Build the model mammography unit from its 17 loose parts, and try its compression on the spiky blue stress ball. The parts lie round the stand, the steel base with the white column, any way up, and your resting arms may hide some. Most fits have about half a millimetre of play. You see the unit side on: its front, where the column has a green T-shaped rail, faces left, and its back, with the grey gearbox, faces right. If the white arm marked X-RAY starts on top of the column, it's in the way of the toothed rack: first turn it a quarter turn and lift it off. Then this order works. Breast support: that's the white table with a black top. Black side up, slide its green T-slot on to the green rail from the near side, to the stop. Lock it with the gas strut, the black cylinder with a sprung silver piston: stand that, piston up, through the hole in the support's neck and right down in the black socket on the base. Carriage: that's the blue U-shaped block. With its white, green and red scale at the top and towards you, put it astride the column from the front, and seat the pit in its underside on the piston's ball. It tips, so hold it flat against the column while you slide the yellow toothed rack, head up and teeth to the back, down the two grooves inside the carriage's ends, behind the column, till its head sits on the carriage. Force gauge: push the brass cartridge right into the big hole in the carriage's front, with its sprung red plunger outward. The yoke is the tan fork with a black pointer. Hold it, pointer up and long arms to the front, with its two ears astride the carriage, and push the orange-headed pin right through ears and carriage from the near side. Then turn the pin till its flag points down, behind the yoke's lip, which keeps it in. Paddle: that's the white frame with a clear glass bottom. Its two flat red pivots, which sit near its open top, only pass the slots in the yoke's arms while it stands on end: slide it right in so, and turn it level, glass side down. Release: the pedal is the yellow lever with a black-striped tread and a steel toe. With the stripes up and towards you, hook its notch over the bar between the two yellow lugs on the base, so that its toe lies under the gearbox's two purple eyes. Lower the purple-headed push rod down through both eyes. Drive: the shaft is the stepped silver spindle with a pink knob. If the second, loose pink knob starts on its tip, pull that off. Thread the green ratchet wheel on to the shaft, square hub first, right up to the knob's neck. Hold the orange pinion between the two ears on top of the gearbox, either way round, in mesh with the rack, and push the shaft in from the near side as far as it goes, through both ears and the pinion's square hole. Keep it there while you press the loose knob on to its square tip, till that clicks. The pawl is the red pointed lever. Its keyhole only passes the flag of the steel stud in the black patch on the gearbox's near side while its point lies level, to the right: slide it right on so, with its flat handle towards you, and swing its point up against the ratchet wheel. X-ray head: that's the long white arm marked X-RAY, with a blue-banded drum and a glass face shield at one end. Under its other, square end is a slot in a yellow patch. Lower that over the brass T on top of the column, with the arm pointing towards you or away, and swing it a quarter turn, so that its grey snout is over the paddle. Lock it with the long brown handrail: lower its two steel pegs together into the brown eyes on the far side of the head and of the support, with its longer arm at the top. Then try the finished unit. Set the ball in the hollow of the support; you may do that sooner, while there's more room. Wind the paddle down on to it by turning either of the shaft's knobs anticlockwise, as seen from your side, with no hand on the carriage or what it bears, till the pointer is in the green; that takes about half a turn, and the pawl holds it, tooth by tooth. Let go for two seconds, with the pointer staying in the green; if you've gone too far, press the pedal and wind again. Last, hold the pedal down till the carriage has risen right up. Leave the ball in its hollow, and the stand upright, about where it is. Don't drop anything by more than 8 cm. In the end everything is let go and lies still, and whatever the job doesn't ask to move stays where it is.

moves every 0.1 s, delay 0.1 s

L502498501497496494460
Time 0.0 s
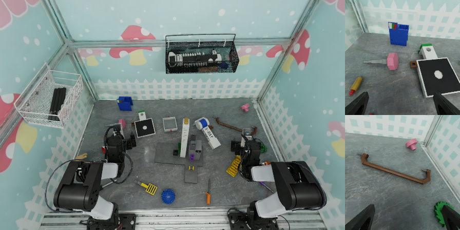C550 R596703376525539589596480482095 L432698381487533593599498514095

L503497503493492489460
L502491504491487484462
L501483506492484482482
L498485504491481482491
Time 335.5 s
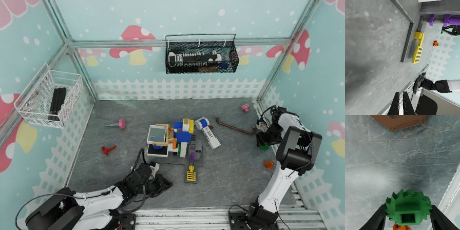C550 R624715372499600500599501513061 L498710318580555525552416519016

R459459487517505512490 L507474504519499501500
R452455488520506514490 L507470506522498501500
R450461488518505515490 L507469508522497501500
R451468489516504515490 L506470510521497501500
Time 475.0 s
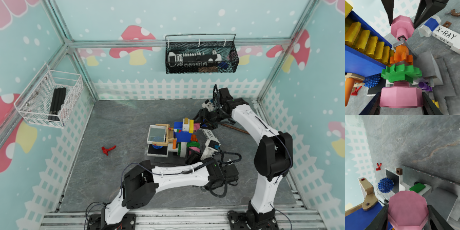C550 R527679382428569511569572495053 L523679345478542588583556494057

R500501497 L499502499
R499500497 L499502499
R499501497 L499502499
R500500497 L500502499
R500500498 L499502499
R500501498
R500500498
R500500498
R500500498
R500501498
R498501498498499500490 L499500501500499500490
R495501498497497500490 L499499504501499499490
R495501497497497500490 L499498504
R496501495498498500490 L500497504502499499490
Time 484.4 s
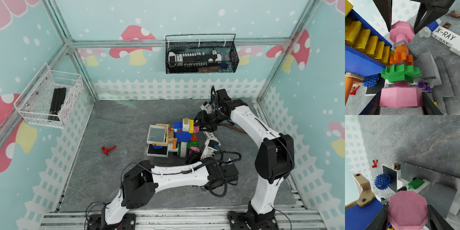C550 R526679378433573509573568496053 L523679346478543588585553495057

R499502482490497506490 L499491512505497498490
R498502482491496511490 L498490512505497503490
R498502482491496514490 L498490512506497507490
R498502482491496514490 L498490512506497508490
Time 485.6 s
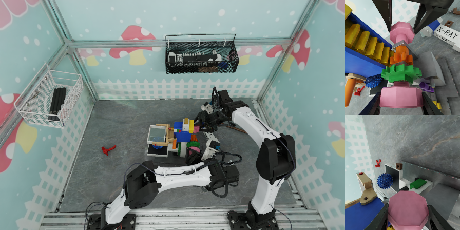C550 R526679378429569509569572496053 L523679346476540588581559495057

R497502482490496500490 L497491514504496492490
R497502482490496501490 L497491514504496492490
R497502482490496501490 L497490514504496492490
R497502482490496501490 L497490514504496493490
R497502482490496501490 L497491514504496493490
R497502482490496501490 L497491514504496493490
R497502481490496501490 L497490514504496493490
R497502481490496501490 L497490514504496493490
R497502482490496501490 L497491514504496493490
R497502481490496501490 L497490514504496493490
R497502479489497504490 L496491515505497494490
R497502476488497506490 L496491516506497495490
R496502473487497505490 L496491516506497494490
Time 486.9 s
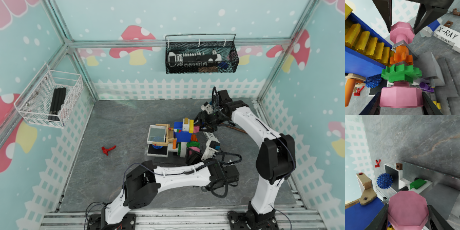C550 R526679378429570509570572496053 L523679346476540588581558495057

R495502470485496503490 L495491517506496492490
R494502469484495502490 L495491517506496492490
R495503466483495505490 L495490518506496495490
R495503464482494508490 L495489518507496498490
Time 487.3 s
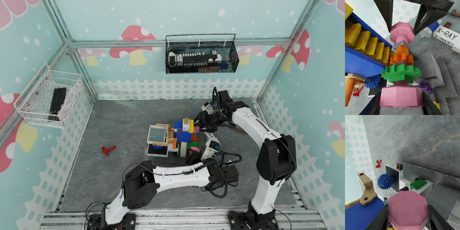C550 R527679378428569510569572496053 L523679346477540589582557495057

R494503463482494511490 L496489518507496501490
R494503461482493514490 L496488518508496504490
R494503461481493509490 L495489518508496501490
R493503461481493503490 L495489519508496496490
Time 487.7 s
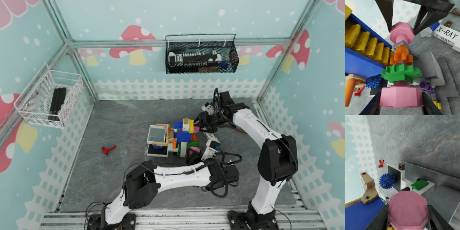C550 R527679378425565510565576496053 L523679346476540589580559495057

R493502461480493502490 L495489519508496494490
R493502461480493502490 L495489519508496494490
R493503461480493502490 L495489519507496494490
R493503461480493502490 L495489519507495494490
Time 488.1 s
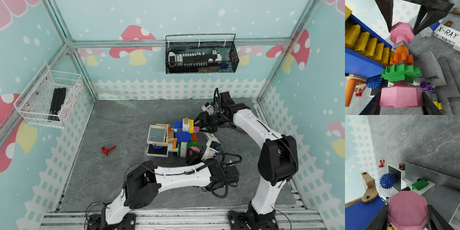C550 R527679378425565510565576497053 L523679346476539589580560495057

R493503461480493502490 L495489519507495494490
R493503461480493503490 L495489519507495494490
R493503461480493503490 L495489519507496495490
R493503461480493503490 L495489519507496495490
R493503461480493503490 L495489519507495494490
R493503461480493503490 L495489519507495494490
R493503461480493503490 L495489519507495494490
R493503461480493503490 L495489519507496495490
R493503461480493503490 L495489519507496495490
R500500500500500500490 L500500500500500500490
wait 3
R500500500
R500500501500500500490
R501499502
R501499503501501500490
R501499504502500498490
R500499504502500497490
R501499505502501500490
R502499506503501503490
R502499505503501502490
R501499504502500500490
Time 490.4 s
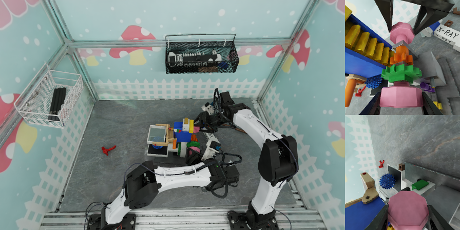C550 R527679378425565511565576496053 L523679346476539589580560495057

R501499504
R501499504
R501499505
R501499505
R501499505
R501499505
R501499504
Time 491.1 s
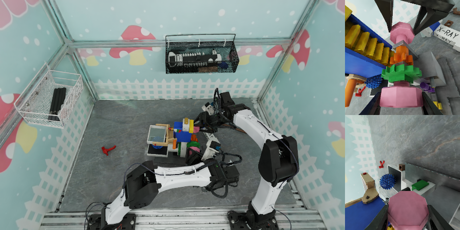C550 R527679378425565511565576497053 L523679346476539589580560495057

R501499504
R501499503
R501499503
R501499503
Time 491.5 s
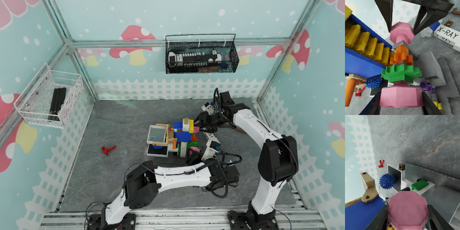C550 R527679378425565511566575497053 L523679346476539589580560495057

R501499503
R501499503
R501499503
R501499503
R501499503
R501499503
R500500501
R499500499500500500490
R499500500500500500514
R499500500500500500512
R499500500500500500510
